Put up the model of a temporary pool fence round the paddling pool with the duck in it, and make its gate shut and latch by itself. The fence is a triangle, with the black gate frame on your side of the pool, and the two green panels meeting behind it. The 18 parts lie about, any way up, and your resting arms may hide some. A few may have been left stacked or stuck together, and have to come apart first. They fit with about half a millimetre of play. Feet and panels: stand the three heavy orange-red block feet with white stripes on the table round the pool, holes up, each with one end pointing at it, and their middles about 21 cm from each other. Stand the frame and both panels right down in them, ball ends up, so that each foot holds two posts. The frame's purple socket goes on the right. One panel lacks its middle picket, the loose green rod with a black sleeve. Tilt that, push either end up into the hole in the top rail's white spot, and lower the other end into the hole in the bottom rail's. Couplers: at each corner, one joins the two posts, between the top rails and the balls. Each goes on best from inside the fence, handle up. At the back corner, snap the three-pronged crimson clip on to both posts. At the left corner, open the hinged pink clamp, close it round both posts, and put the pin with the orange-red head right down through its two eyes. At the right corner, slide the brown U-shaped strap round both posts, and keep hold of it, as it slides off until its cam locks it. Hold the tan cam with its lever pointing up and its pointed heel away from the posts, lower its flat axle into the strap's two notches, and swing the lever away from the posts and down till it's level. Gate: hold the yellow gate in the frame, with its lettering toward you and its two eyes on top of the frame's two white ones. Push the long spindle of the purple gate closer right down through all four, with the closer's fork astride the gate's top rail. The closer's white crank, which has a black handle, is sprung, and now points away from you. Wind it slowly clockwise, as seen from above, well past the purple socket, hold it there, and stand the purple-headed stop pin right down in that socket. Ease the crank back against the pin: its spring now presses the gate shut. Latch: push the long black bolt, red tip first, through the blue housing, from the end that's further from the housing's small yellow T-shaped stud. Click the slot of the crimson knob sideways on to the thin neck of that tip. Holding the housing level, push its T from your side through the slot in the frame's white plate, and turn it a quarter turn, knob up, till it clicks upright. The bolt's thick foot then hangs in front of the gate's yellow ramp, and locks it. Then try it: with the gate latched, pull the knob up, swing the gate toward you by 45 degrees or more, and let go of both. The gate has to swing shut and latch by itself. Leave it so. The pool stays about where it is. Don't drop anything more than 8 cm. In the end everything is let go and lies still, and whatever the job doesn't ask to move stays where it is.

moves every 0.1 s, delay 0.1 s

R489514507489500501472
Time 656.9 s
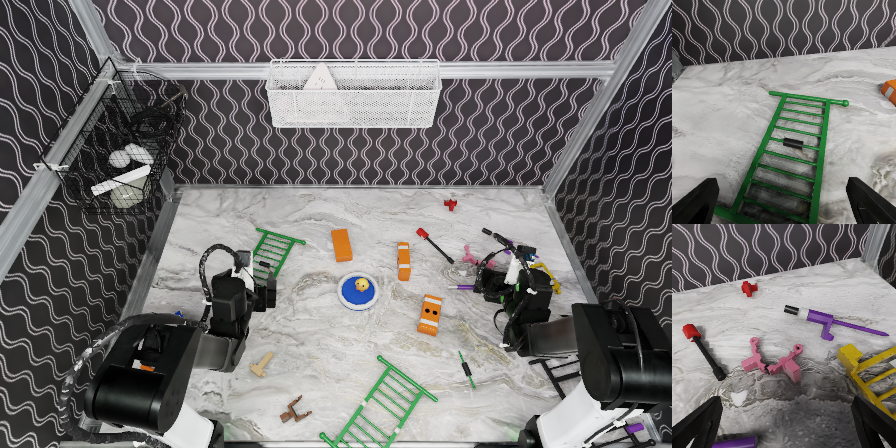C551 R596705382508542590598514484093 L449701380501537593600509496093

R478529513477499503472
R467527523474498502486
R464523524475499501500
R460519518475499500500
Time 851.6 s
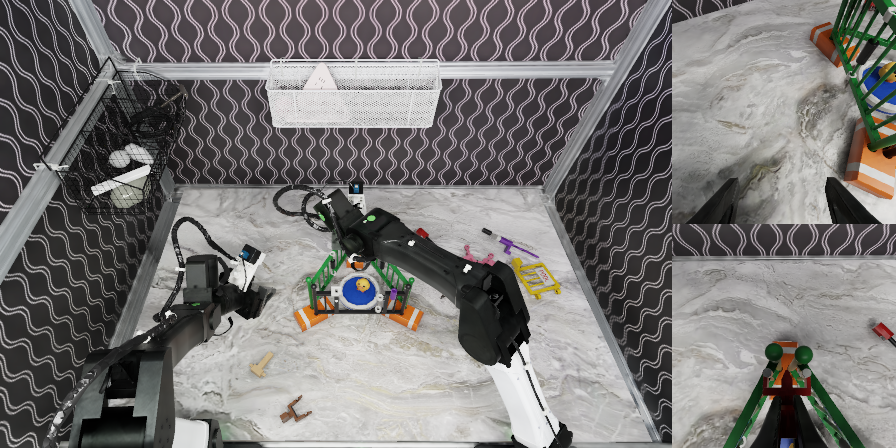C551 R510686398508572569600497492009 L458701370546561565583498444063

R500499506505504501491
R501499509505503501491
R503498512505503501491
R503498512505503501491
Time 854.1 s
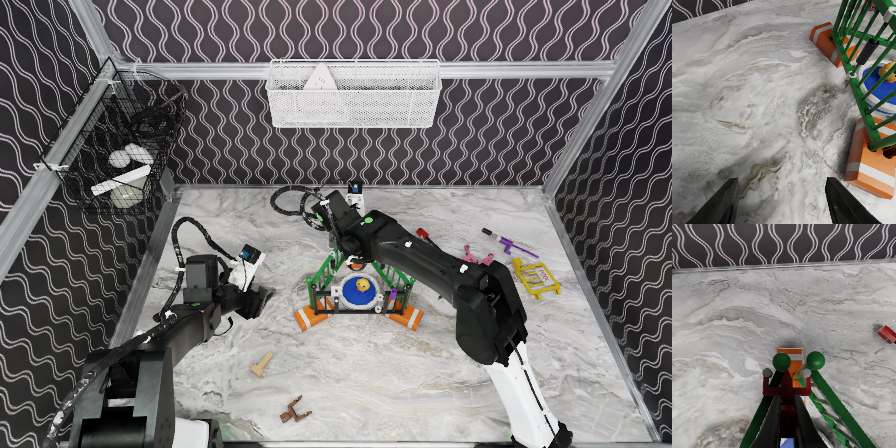C551 R509686400508570571599500490009 L458701370546561565583497444063

R503499501
R502499501
R502499501
R502499501
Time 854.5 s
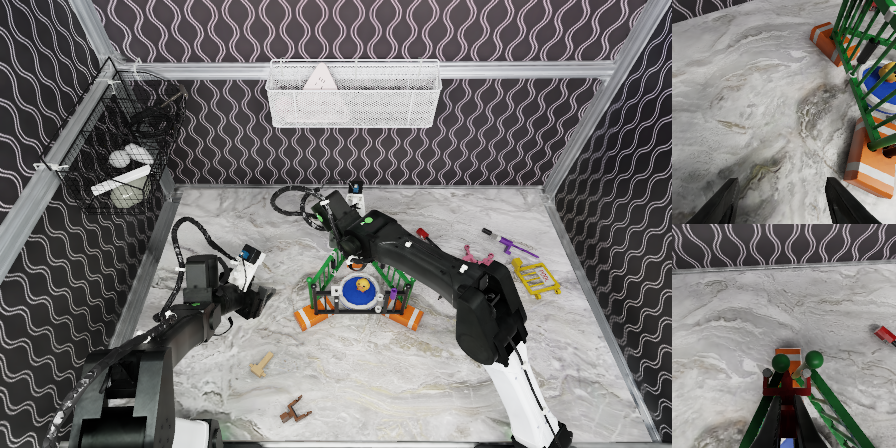C551 R509686400509569572599499489009 L458701370546561565583497444063

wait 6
R500499498
R498499495
R498499495
R498498493
R498497492
R499496490
R499495488
R498495489
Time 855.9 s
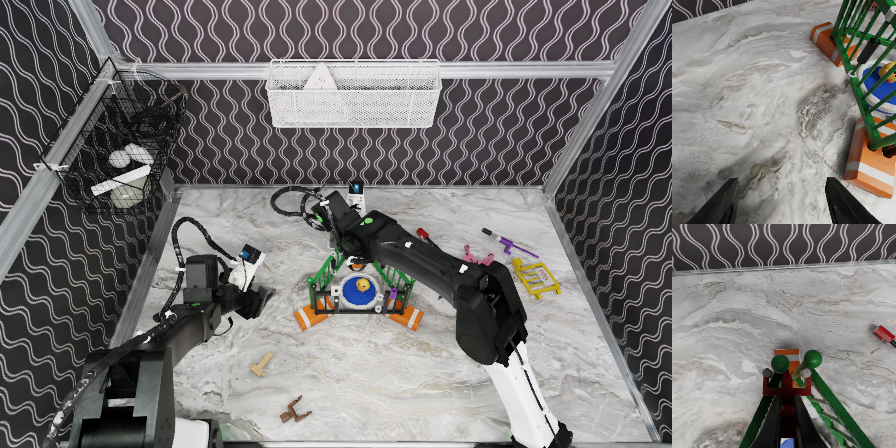C551 R510686400510568572599498487009 L458701370546561565583497444063

R496495489
R492495489498496502491
R491496488498496502491
R491496488498496502491
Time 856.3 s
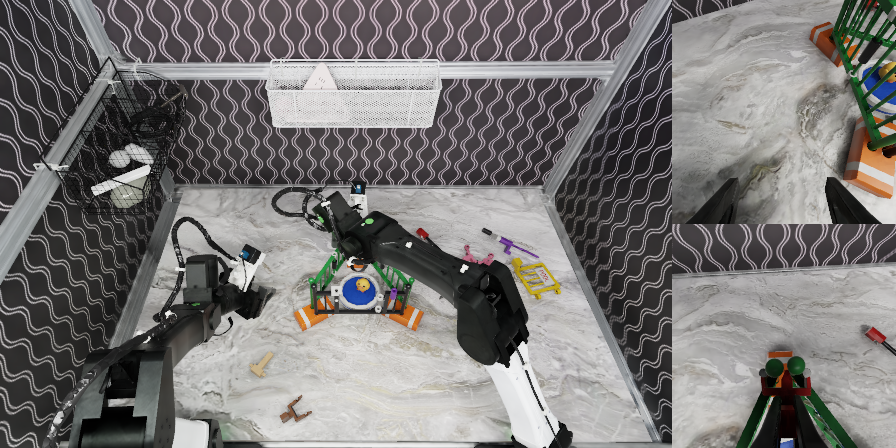C551 R511686401512567573599497486009 L458701370546561565583497444063

R491496487497496502491
R492496487497496501491
R492497488497496501491
R493498490497496501491
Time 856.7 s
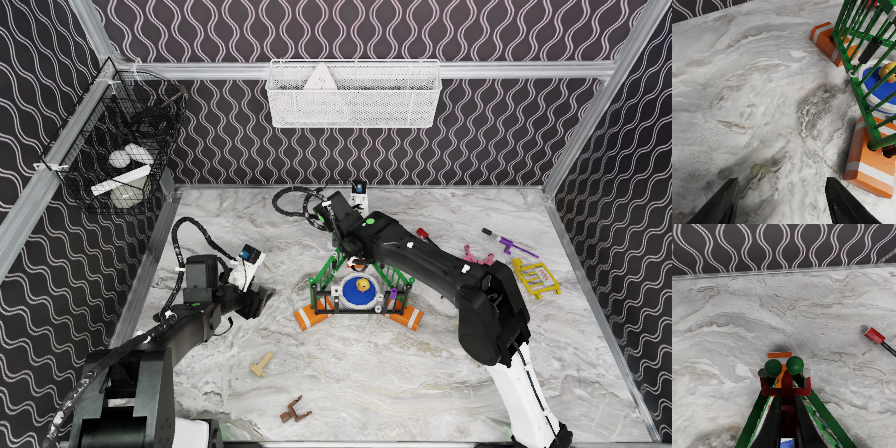C551 R512685400512567573599498486009 L458701370546561565583497444063

R494501493497497501491
R494502496498498501491
R493503498
R493502499
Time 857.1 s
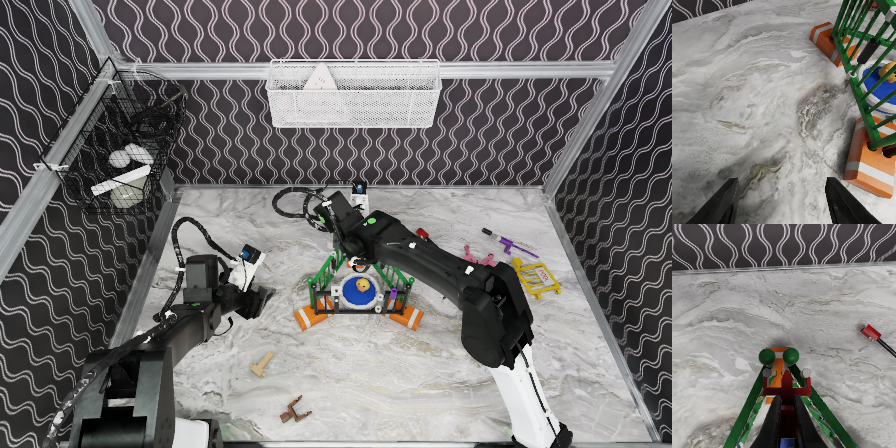C551 R512684398512569572599497487009 L458701370546561565583497444063

R493502500
R494501500
R495501501
R497500502
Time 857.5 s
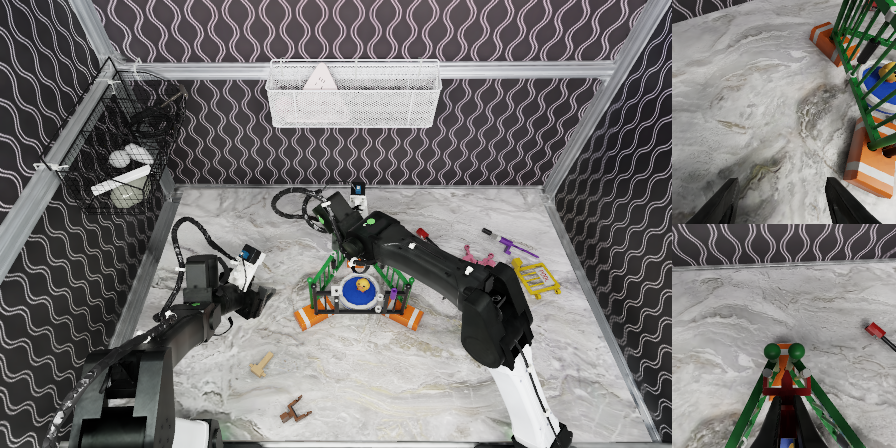C551 R511685398510570571599497489009 L458701370546561565583497444063

R498500502
R499500503
R499500503
R499501502
R499502502
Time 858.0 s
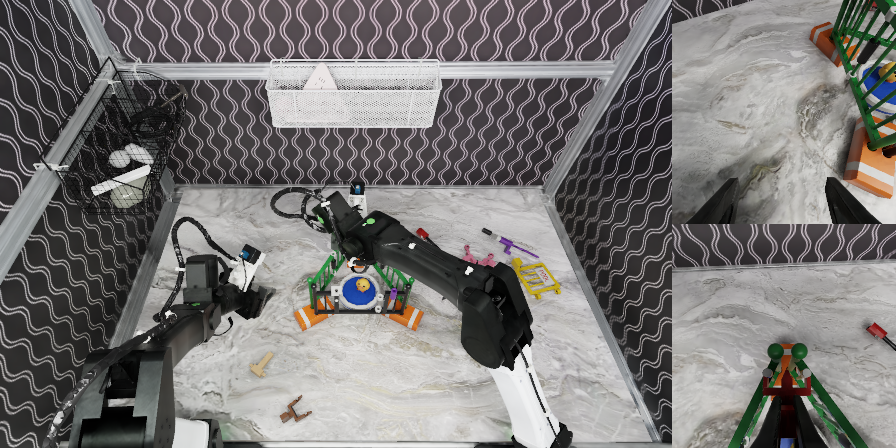C551 R510684398509569571599498489009 L458701370546561565583497444063

R500503501
R500504501
R500504501
R502504503501499500491
R504504504
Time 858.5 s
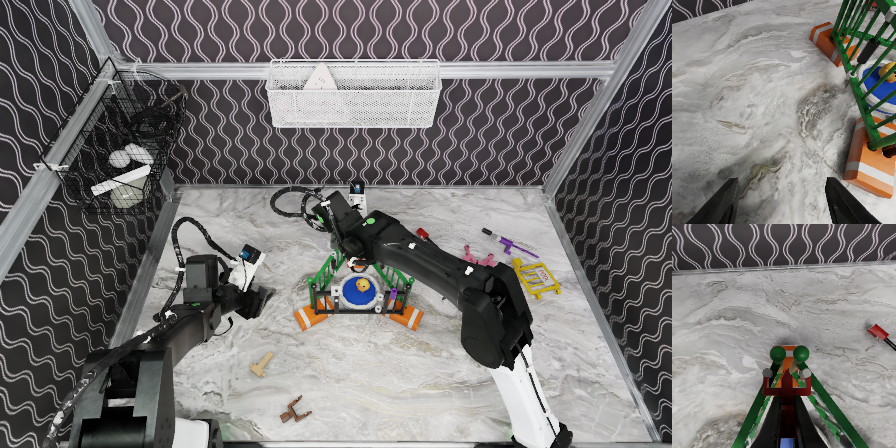C551 R510684398509569572599499489009 L458701370546561565583497444063

R505505504501498499491
R507505503
R506503503
R506500504
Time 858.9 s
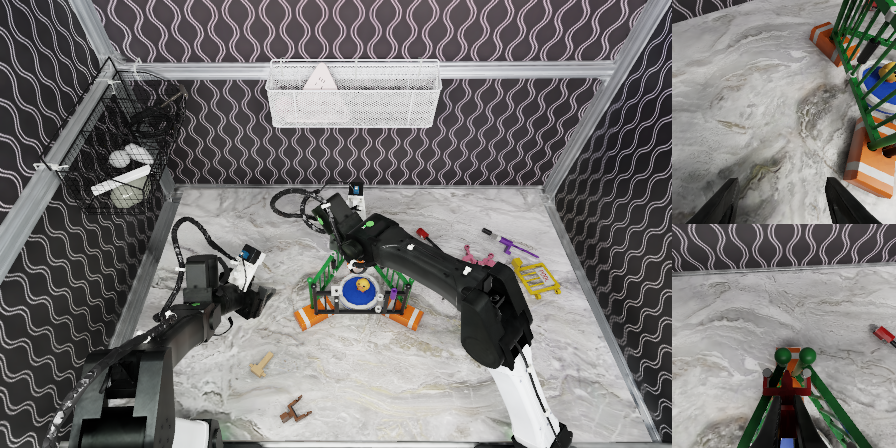C551 R509685399508568573600500490009 L458701370546561565583497444063

R506500503
R506501502
R505501501
R505501501
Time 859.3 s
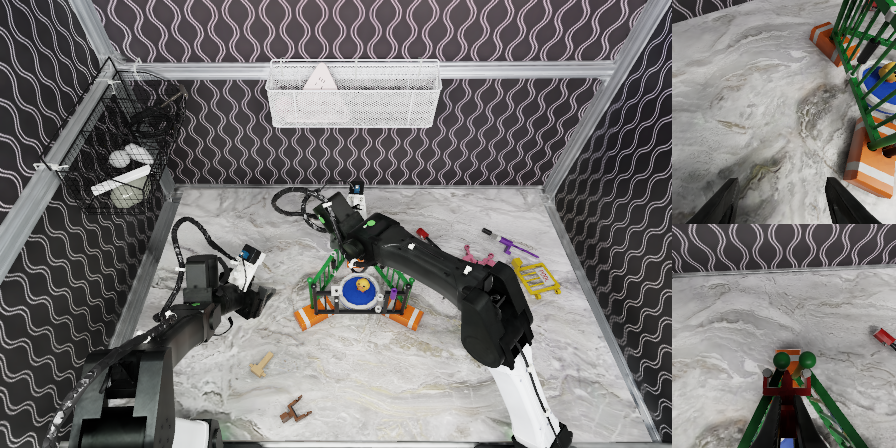C551 R509685400507568573600500490009 L458701370546561565583497444063

R505501501
R505501501
R505501501
R504500500
R503500500
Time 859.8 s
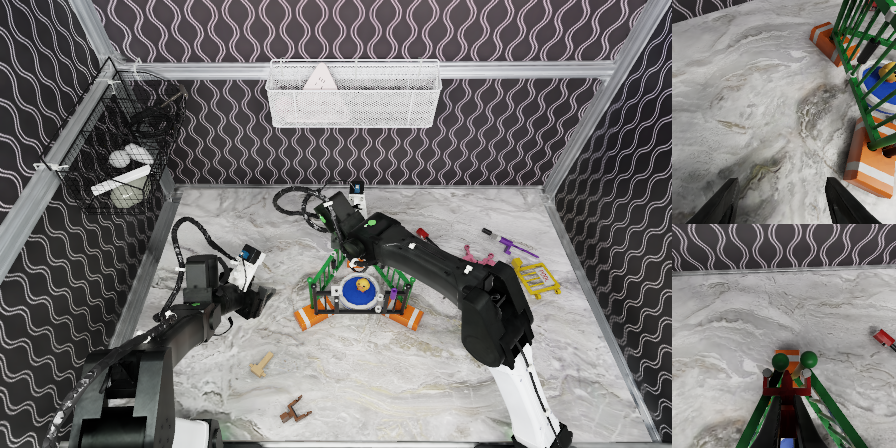C551 R510685400507568573600499491009 L458701370546561565583497444063

R503498500
R501497500
R501497500
R500496499
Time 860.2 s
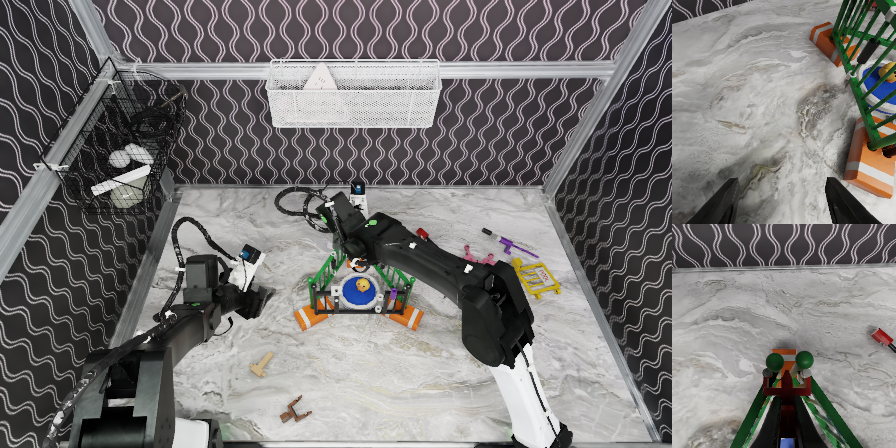C551 R511686400508568572600498491009 L458701370546561565583497444063

R499496499
R500496499
R499496499
R500496499
R498495500502497501491
R497494501502494502491
R497495501502492501491
R498495502502491502491
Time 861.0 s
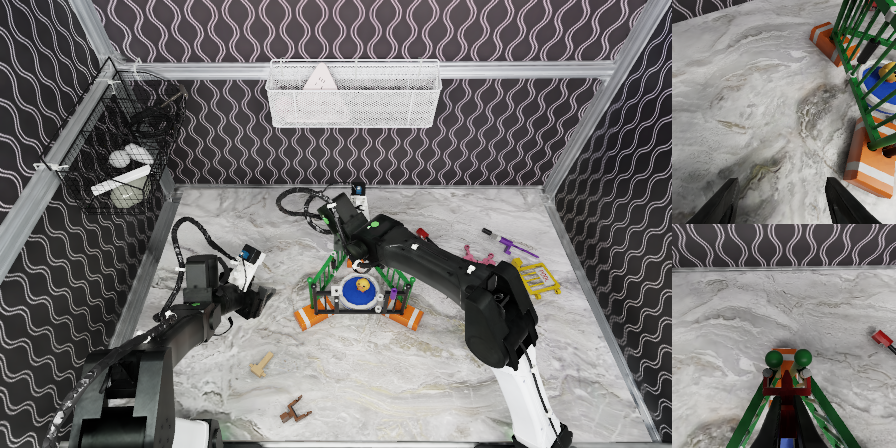C551 R511686399505568573600498495009 L458701370546561565583497444063

R499497502501491501491
R499497502501491501491
R497497502501490501491
R497498501501490501491
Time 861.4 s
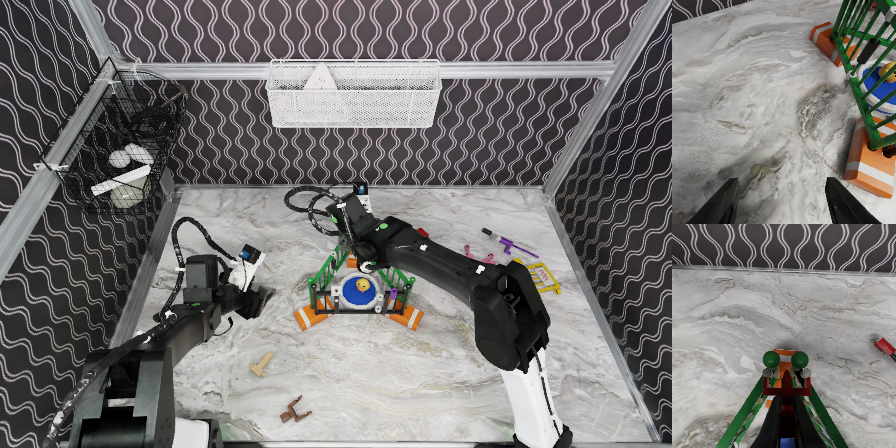C551 R512685400500567574600498502009 L458701370546561565583497444063

R497498500501490501491
R497497501501490501491
R497497501500491501491
R497497502500491501491
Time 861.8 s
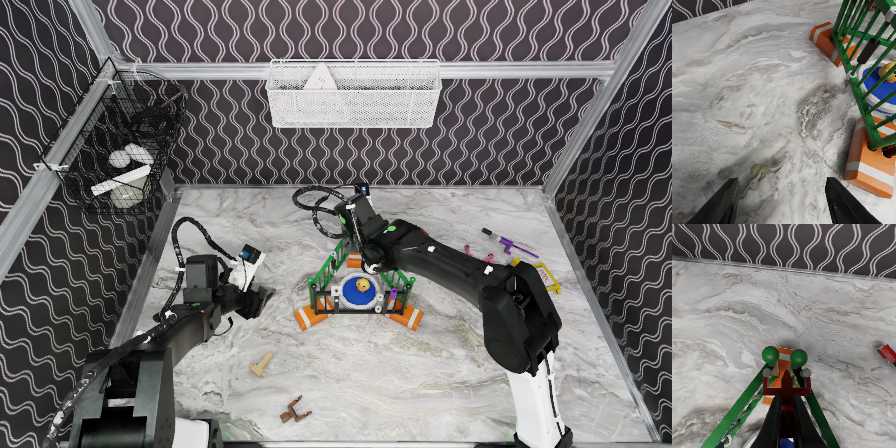C551 R513686399495567574600498509009 L458701370546561565583497444063

R499498502500492501491
R500500502500493501491
R500500503500495501491
R498499503500497501491
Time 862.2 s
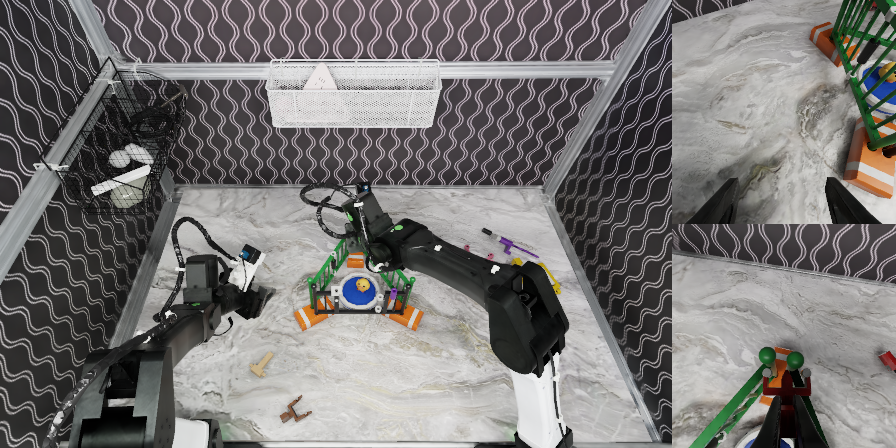C551 R514685400490568573599498515009 L458701370546561565583497444063

R495499501
R493499500500500501491
R493499501500502501491
R494499502500505501491
R494499503500506501491
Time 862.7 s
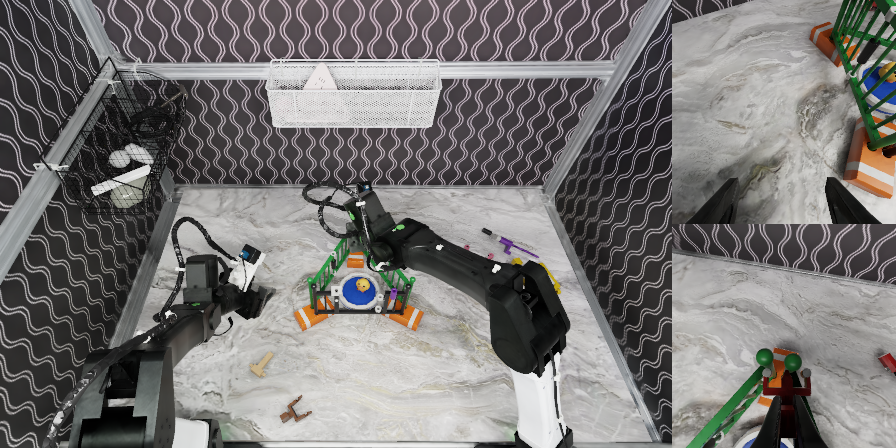C551 R514685400490568573599498515009 L458701370546561565583497444063

R494502503500508500491
R496507503499508499491
R496512503499509498491
R494512504499508499491
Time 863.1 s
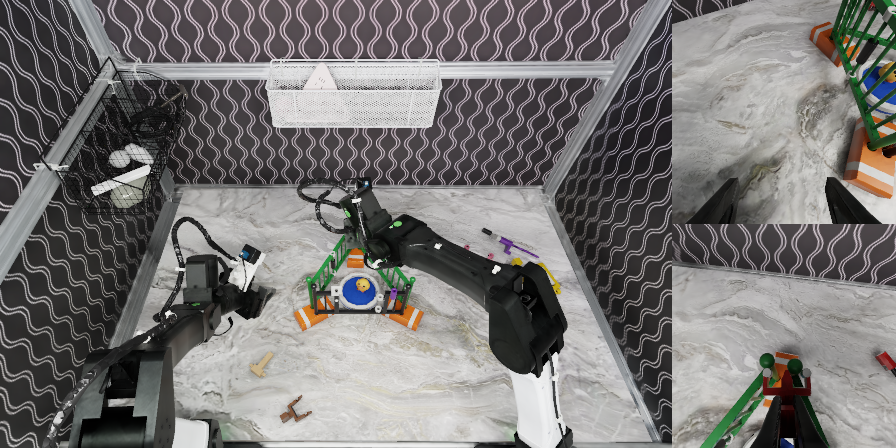C551 R513682400493567574600499510009 L458701370546561565583497444063

R493511505499507499491
R493511506499505500491
R495510506500504500491
R496510506500503500491
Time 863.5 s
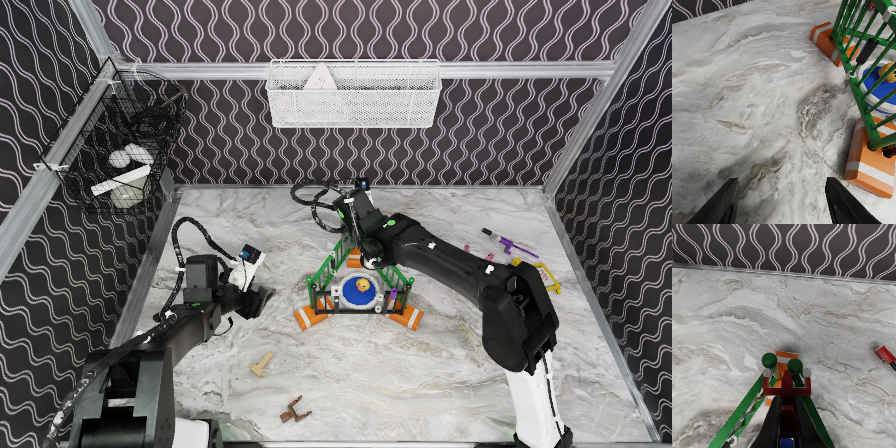C551 R512683400496568574600499506009 L458701370546561565583497444063

R496509506500503499491
R496509506
R496509506
R497509506
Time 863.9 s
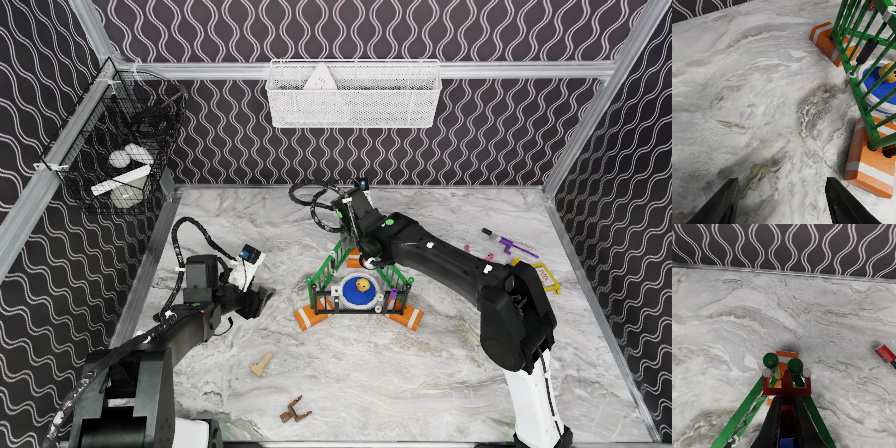C551 R511683400497568573600499505009 L458701370546561565583497444063

R500506505
R499501503
R499497501
R499496500
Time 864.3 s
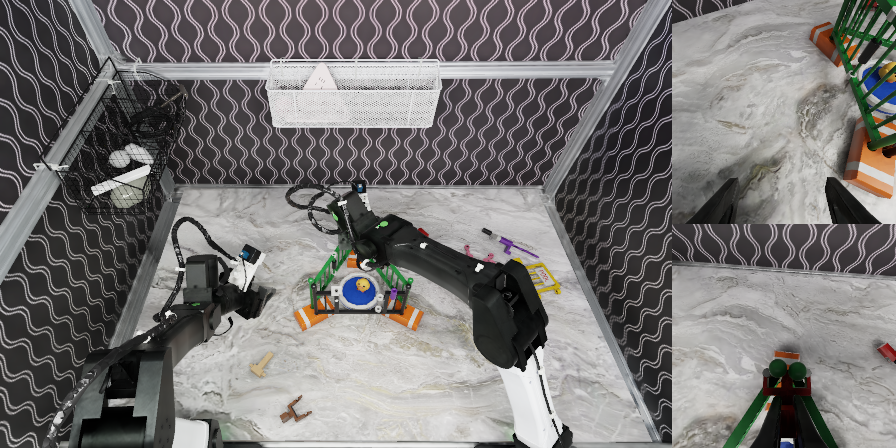C551 R511686401499568573600497503009 L458701370546561565583497444063

R499497500
R499497500
R499497500
R499497500
R499497500
R499497500
R499497500
R500498500501502501491
R502498500501505500491
R502499501501507500491
R503500501501508499491
R502504501500507498491
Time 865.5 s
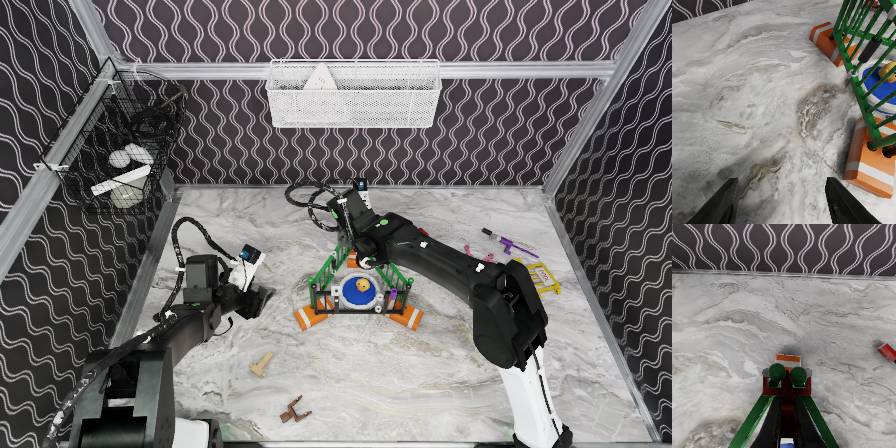C551 R511684402500567574600500500009 L458701370546561565583497444063

R501505501501507498491
R503504503501506498491
R505505504500505498491
R505504505500504498491
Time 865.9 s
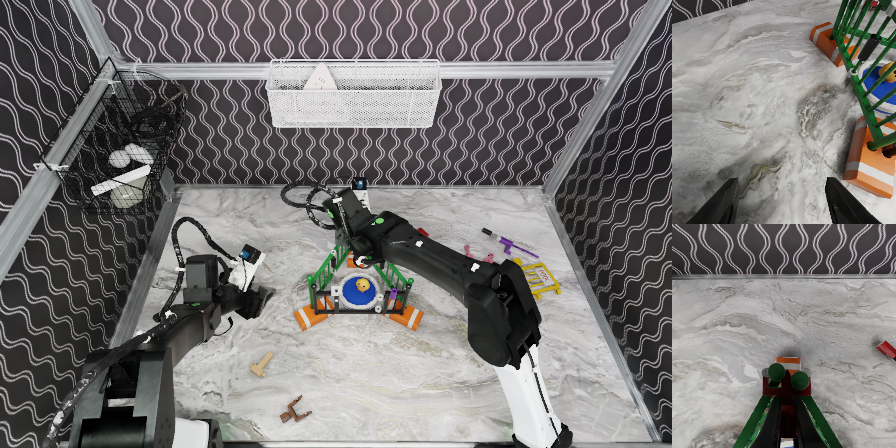C551 R511684402503567574600500496009 L458701370546561565583497444063

R505504507500503498491
R504504508501503498491
R503504507501503498491
R503504506501503498491
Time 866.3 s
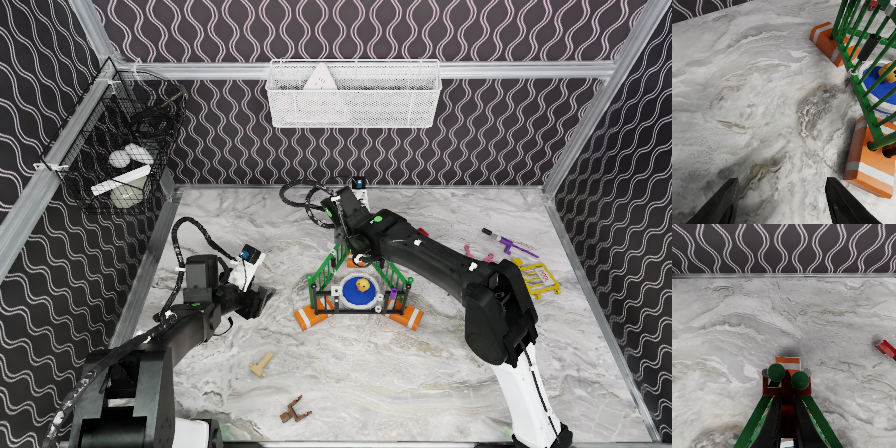C551 R510684403504568574600500496009 L458701370546561565583497444063

R503503506502502499491
R503503506502502499491
R503503506502502499491
R503503506502502499491
R503503505
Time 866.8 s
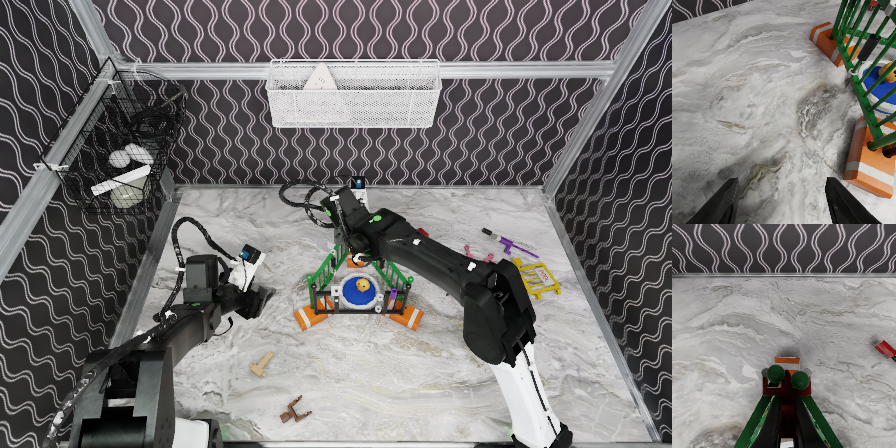C551 R511684403504568574600499495009 L458701370546561565583497444063

R502503504
R502502503
R502502503
R502502503
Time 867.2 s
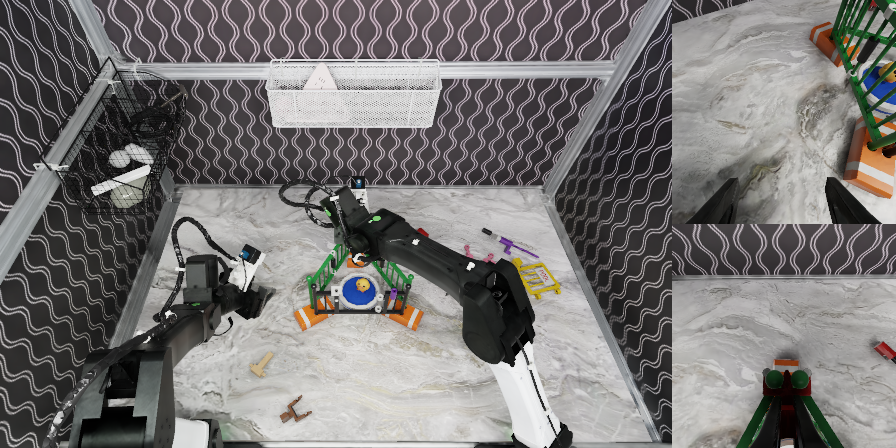C551 R511685403505567574600499495009 L458701370546561565583497444063

R502502502
R502502502
R502502502
R502502502
R502502502
R502502501
R501502501
R502502501
R502502501
R502502501
R502502501500501500515
R502502501500501500515
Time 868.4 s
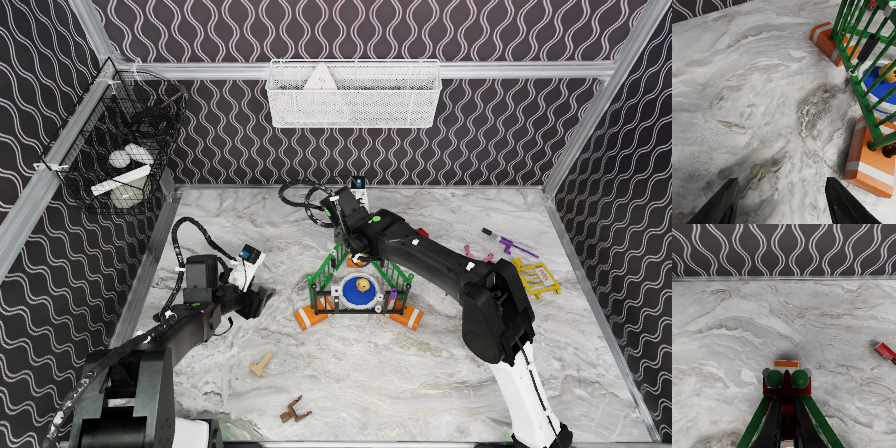C551 R511684404505566575600499494010 L458701370546561565583497444063

R502503500499500500512
R502505496497499499500
R502506495497499499500
R502506495497499499500
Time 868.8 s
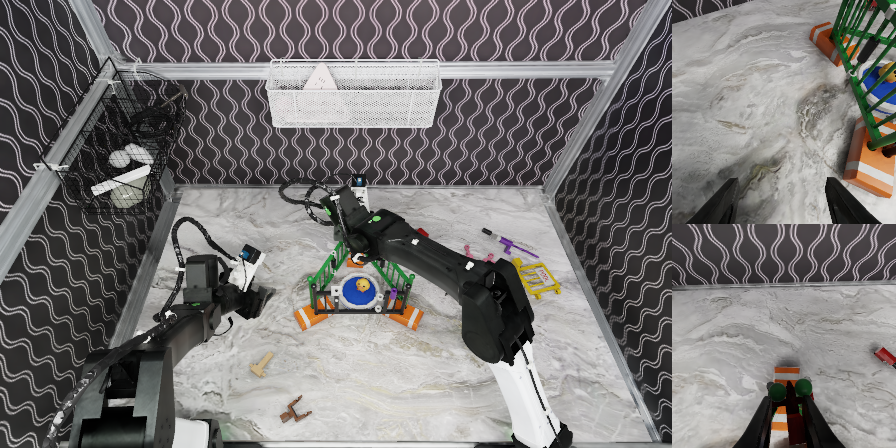C551 R511684405506564577600500493023 L458701370546561565583497444063

R502506495497499499500
R502506495497499499500
R502506495497499499500
R502506495497499499500
R502505495497499499500
R502506495496499499500
R502506495496499499500
R502506495496499499500
R502505495497499499500
R502506495497499499500
R502506495496499499500
R502506495496499499500
R502506495496499499500
R503500484495500497500 L478513487485481500474
R505495472494501496500 L456525475470463500474
R501486466495500497500 L440521468467451500486
R498477462496498499500 L433511466470446500500
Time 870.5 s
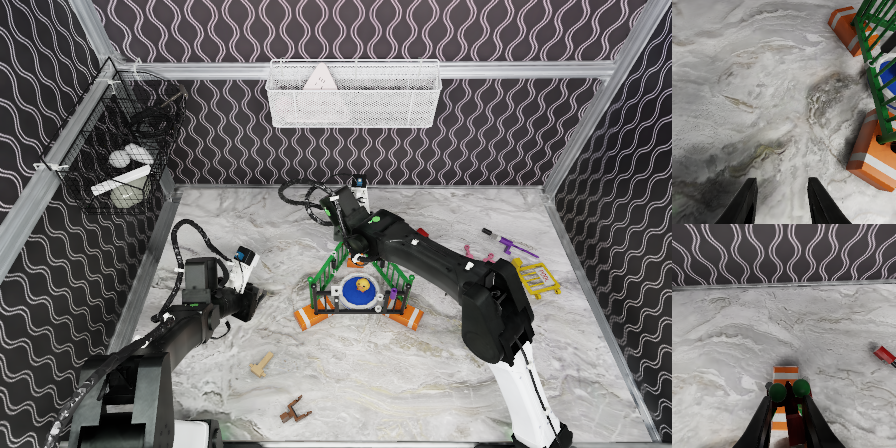C551 R511684405507564576600500491023 L452704367535570563591491459038

R497477467497497499500 L433499465477445501500
R496477472498496500500 L434494463481445502500
R497482478498497500500 L436495457484444503500
R498487480497497499500 L437497452485443503500
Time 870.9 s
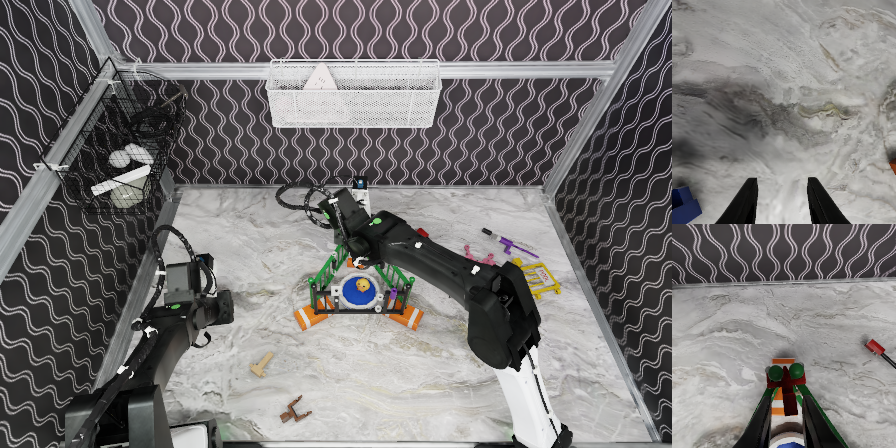C551 R511681401507564576600499491023 L433704360504582556599487512038

R497489481497497499500 L439499445487443505500
R497489481497497499500 L441500440489443506500
R497489483497497500500 L445499442493445508500
R498492488 L448499443497447509500
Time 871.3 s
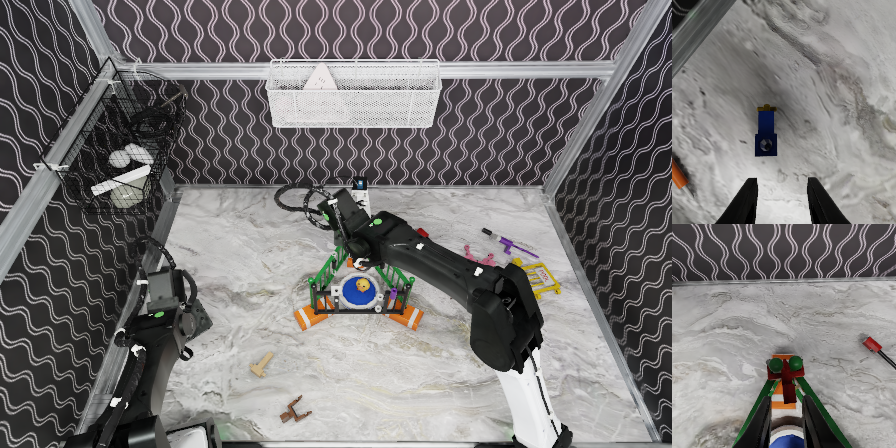C551 R511678398507565576600499493023 L414702346471587540575494566038

R500498493 L455507452499456507500
R500504497 L460513459501464506500
R499505499 L472522466496475503500
R498504500 L481527471493484502500
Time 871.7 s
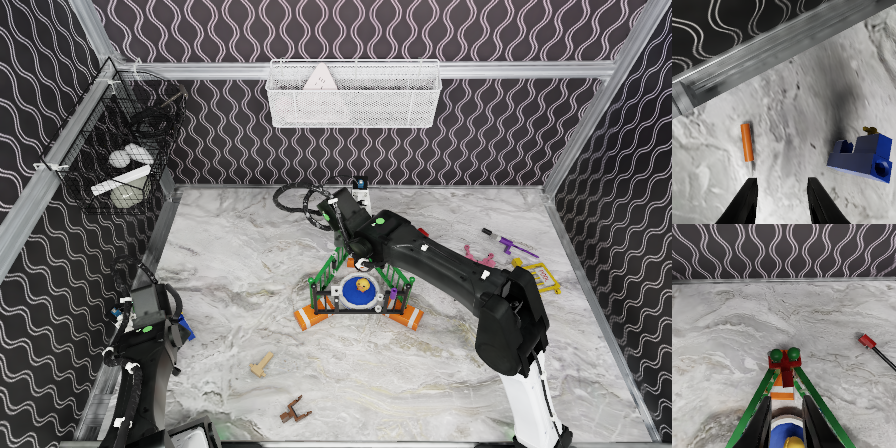C551 R511677396506566575600498493023 L402706334456586526545497589038

R498503501 L489518481494491502500
R499503501 L492511487495494502500
R499502501 L493502492497496503500
R500502501 L493501493498496503500
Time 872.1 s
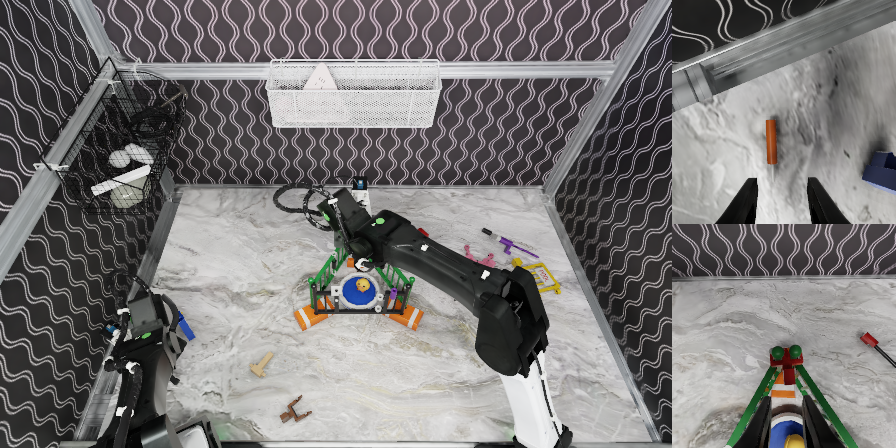C551 R511677396506567574600499494023 L401710331456587521541500591038

R500502502 L493501492498496503500
R500502502 L494501492497496503500
R500501502 L496501493497497502500
R500501502 L498502494498498501500
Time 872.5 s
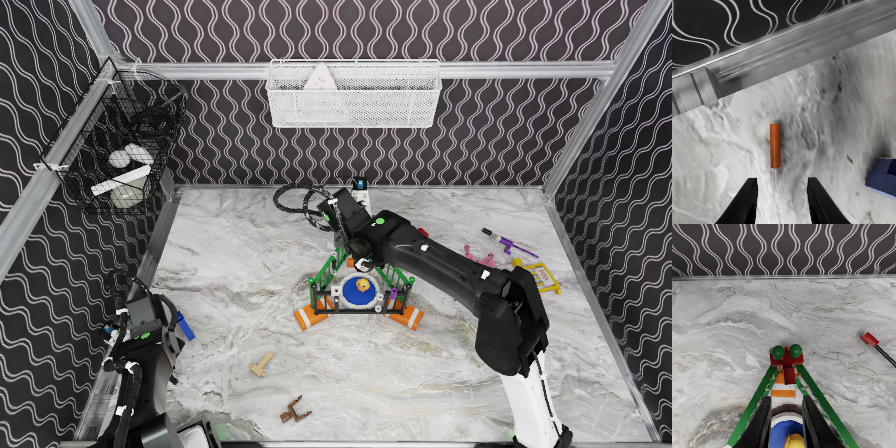C551 R511677395506567574600499494023 L399710330453586519539500592038

R500501502 L499502496
R500501502 L500502496
L501501498
L501501499
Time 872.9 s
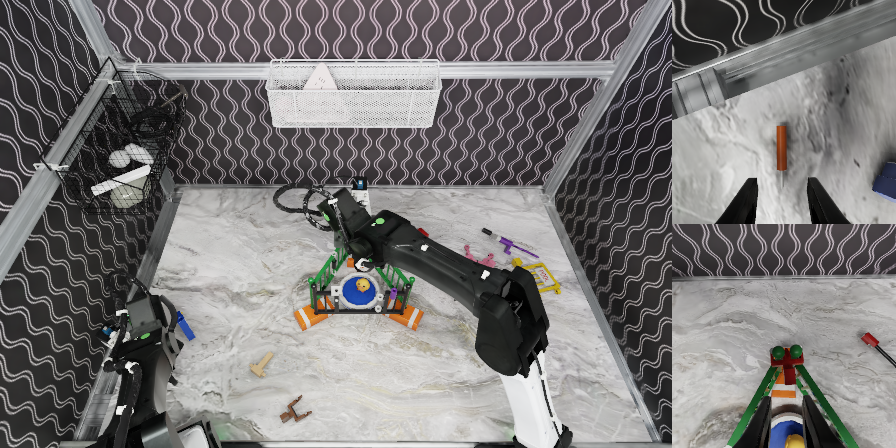C551 R511677396505566575600499494023 L398710329452586518538502593038

hold
R499502500
R500502500 L496507507503501501490
R500502500 L491514514506501503490
R500502500 L489517515506501503494
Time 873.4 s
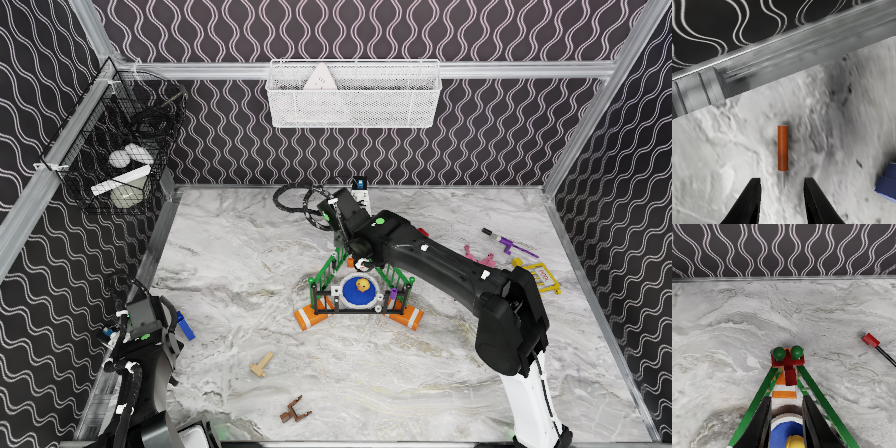C551 R511677396505566575600499494023 L398713329452586517537502593028

R500502500 L488514516506502503500
R500502500 L489511512503502502500
R500502500 L493513505500502500500
L496510504
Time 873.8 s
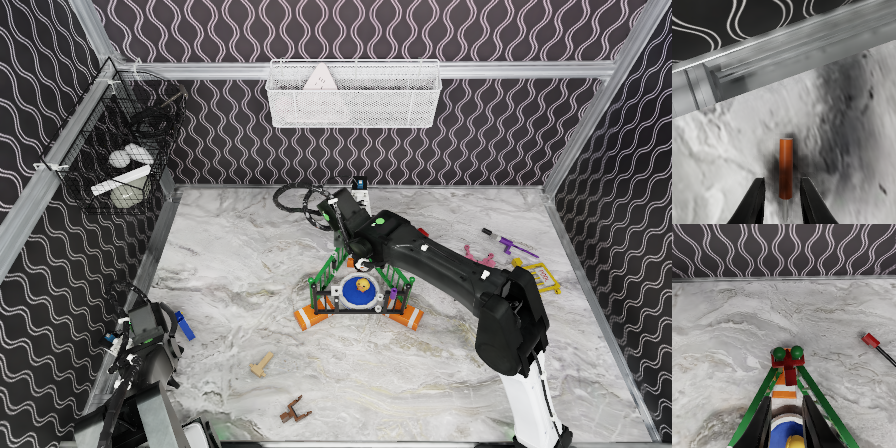C551 R511677396505566575600499494023 L396719329452586516536503593027

L498504504
L499499508503502500500
L500500506502502499500
L500500506502502499500
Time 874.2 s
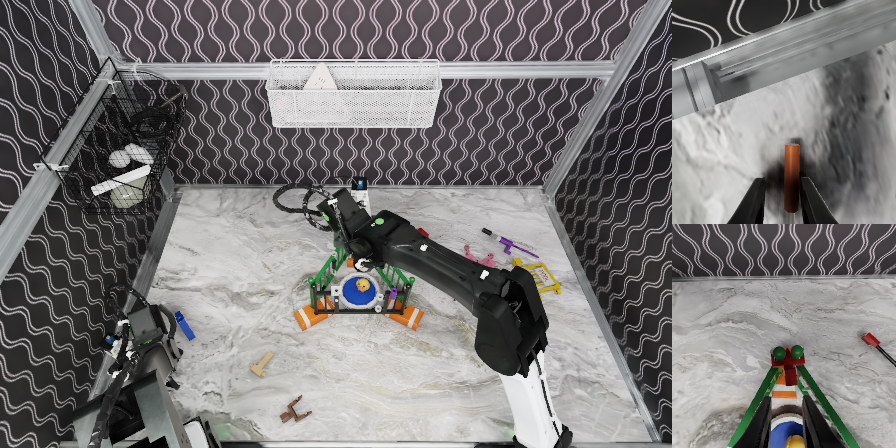C551 R511677396505566575600499494023 L395721329452586515535504593027

L501500506502502499500
L501499506502502500500
L501499505
L501499503
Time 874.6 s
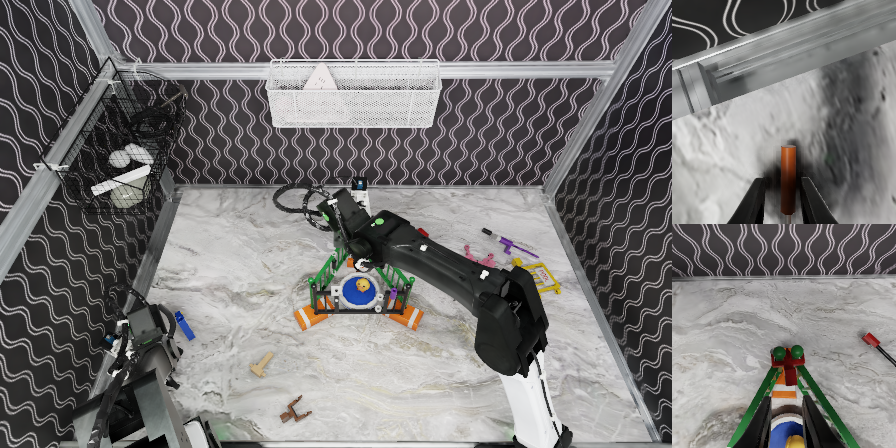C551 R511677396505566575600499494023 L395721329452586516536503593027

L501500502
hold
hold
L500500500500501500472
